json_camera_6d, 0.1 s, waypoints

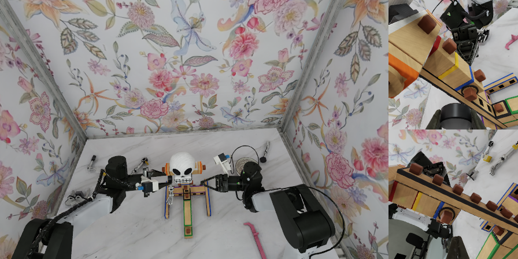R 36 205 777, -100 0 6, 6 28 96, 0. L -98 184 754, 97 -5 22, 6 100 -4, 32. Camera 866, -2 -70 -72
{"right": {"position": [0.036, 0.205, 0.777], "rotation": [0.014, -0.959, 0.284, 0.059, 0.285, 0.957], "gripper": 0.000}, "left": {"position": [-0.098, 0.184, 0.754], "rotation": [0.216, -0.049, -0.975, 0.058, 0.998, -0.037], "gripper": 0.032}}

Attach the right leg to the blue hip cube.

{"right": {"position": [0.034, 0.198, 0.767], "rotation": [0.043, -0.967, 0.250, 0.054, 0.252, 0.966], "gripper": 0.000}, "left": {"position": [-0.093, 0.198, 0.757], "rotation": [0.203, -0.080, -0.976, 0.056, 0.996, -0.069], "gripper": 0.000}}
